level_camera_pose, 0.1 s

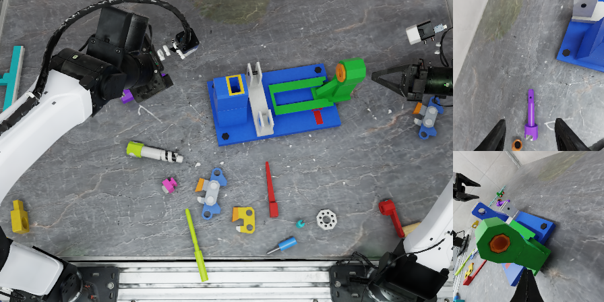R 331 733 415, -92 30 25, 39 66 65, 0. L -126 664 395, 23 81 54, 47 40 -79, 53. Camera 815, 1 95 32, 100 -1 0
R583683354408530525539566565000 L469666349523581554547540421053

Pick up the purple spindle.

L460672346527586544549527417052
